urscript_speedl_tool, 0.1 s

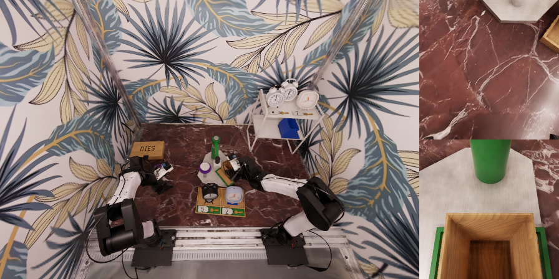R 142 818 429, -44 68 59, 80 1 59, 53. L -204 794 345, 58 75 30, 55 -9 -83, 82. Camera 887, 2 79 62, 100 -3 0

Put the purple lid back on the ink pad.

speedl(in_tool([0.000, 0.000, 0.000, 0.00, 0.00, 0.00]), a=5) # right
rq_move(149) # right
speedl(in_tool([-0.073, -0.106, -0.048, 0.35, 0.07, -0.34]), a=5) # left
rq_move(23) # left
